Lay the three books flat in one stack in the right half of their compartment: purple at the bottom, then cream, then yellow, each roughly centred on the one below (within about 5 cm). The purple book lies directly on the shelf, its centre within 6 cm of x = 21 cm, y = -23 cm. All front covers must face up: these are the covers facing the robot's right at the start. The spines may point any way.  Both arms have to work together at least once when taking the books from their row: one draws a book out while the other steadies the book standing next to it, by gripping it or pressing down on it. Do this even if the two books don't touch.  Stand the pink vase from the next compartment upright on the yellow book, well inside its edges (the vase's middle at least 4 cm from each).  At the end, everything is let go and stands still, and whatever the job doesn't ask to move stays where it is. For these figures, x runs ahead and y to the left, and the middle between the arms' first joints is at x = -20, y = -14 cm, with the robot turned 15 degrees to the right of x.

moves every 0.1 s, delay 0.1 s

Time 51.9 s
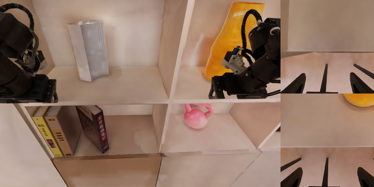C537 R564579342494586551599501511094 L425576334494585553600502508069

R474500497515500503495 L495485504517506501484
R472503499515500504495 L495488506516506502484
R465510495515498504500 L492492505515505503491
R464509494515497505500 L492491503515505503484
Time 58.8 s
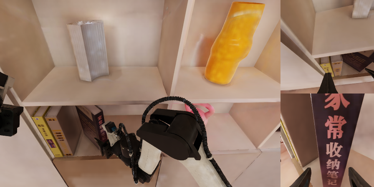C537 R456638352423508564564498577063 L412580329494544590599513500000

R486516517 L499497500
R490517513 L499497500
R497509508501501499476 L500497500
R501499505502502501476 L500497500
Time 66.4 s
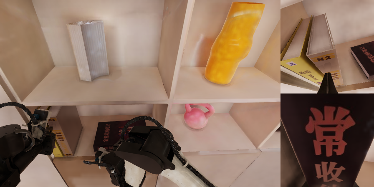C537 R482662360496519598495402519039 L417614340494534594597522498000

L500508497
L500508497
L500508497
L500508497
R503506500492499497514 L500497504502500501500
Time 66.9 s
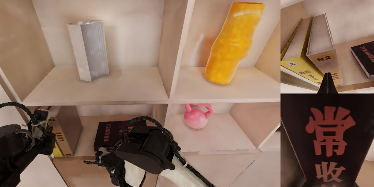C537 R483663360497519598495402519039 L417614340494534594597522498000

R506512499483499495511 L500486511507500501500
R502506501477499497523 L499483515509499502500
R497496504473499501514 L499480518510499502500
R499494492475499501516 L498481517510499502500
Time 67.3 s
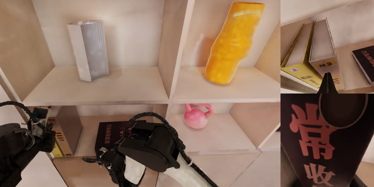C537 R484664360499530595493405530059 L417612342494529595597522499000

R501497479478498500509 L498478516510499501500
R505494469486500499507 L501478515510497501500
R509490464493502499500 L505478514510496500500
R507482458497501499500 L510478513510496499500
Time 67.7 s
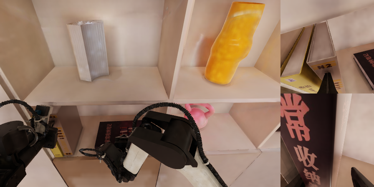C537 R485663358501545589493411545073 L418612346494526596597523500000

R506474457 L511478513510496499500
R497468468501501507500 L511482512509495498500
R491469477501502512500 L512484512508496498500
R482481485500502518500 L508497503502496499500
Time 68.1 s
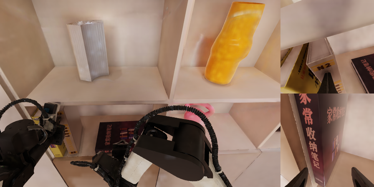C537 R484657347499545589495411545074 L423610349495521598597524500000

R475491489499502522500 L504509495497496500500
R467493492499502527500 L499517486492496500500
R460493494500502531500 L497524479487496500500
R459496494501502532500 L496513475488497500500
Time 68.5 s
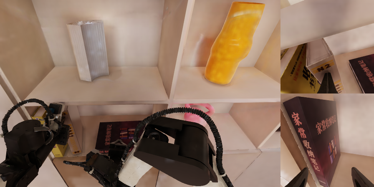C537 R477653345493542590514411543074 L426610348495521598597524500000

R460499493501502531500 L496504474489498500500
R461497494501502532500 L494493475491500497500
R461494495502503533500 L492485478493503494500
R463492495502503532500 L483482484495501488500
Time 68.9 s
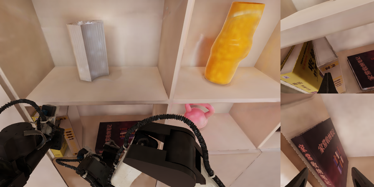C537 R466654344485537592539417540074 L425605341495523597597522499000

R465492494502503531500 L476486488495500483500
R474493493501501524500 L484497492493501485500
R474493493500501524500 L486497494495501484500
R472494493500501525500 L484494495496500484500
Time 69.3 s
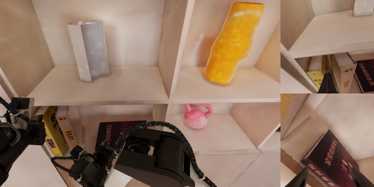C537 R457652344480530593560428536074 L416597338492521597599511506000

R467494492501501528500 L479487501500498486500
R466495491501501529500 L481482508503498490500
R467495490501501530500 L491489516502500494500
R467493491500501530500 L494492520502499497500
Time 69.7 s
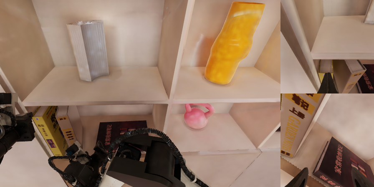C537 R448651344477522595576443532074 L408594338489523597599500511000

R468492491500501531500 L497493523503499499500
R469492491500500531500 L497491525505498500500
R470493490500500530500 L498490523505498500500
R472495489500500528500 L497488519505498500500
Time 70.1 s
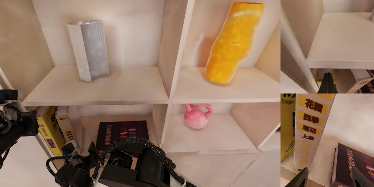C537 R439649343475514596590466529074 L407597344490526596599498511000

R478496490500499521500 L496486513505498500500
R481497491500498518500 L498488506504499500500
R484498491500498515500 L499493502
R483499491500498514500 L500499499500500500500
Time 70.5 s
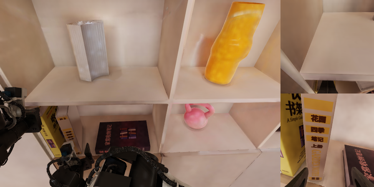C537 R433648342475507597595485526074 L407597347490525596599498511000

R484500491500497512500 L501501498
R484500490500497511500 L501501498
R485501489500497510500 L500502498
R487501492499496504500 L500502498
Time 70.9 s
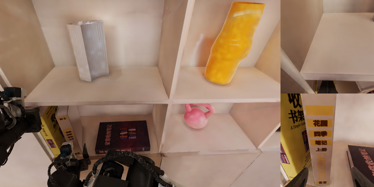C537 R430647342476503597597496524074 L407597347490525596599498511000

R490501495499494498500 L500503499
R491501496499494497500 L500503499
R491501495499494497500 L500503499
R491502494499494497500 L500503499
R491501494499494497500 L500503499
R492501494499494497500 L500503499
R491501494499494497500 L500503499
R491501494499494497500 L500503499
R492501494499494497500 L500503499
R492501494499494497500 L501503499
R492501494499494497500 L501503499
R492501494499494497500 L501503499
R492502494499494497500 L500503499
R492501496499495497500 L500503499
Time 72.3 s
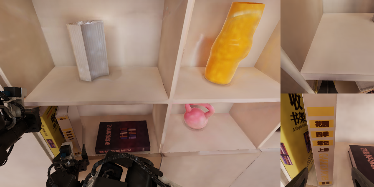C537 R429647342475502597597498525074 L407597347490525596599498511000

R493500496499496498500 L500503499
R494498497499496499500 L500503499
R494497497499496499500 L500503499
R495497497499497500500 L500503499
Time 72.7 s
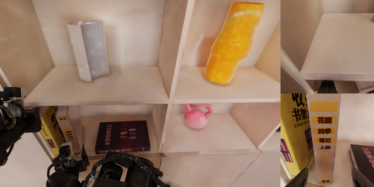C537 R429648341474503596596496526074 L407597347490525596599498511000

R495496497 L500503499
R495496497 L500502499
R495495497
R495495497
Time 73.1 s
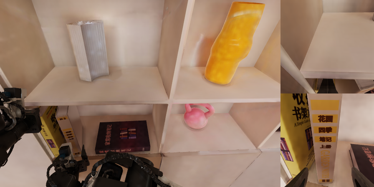C537 R429649341474504596596495526074 L407597347490525596599498511000

R495495497
R495495497
R495495497
R495495497
R496494498
R497494498
R497493498
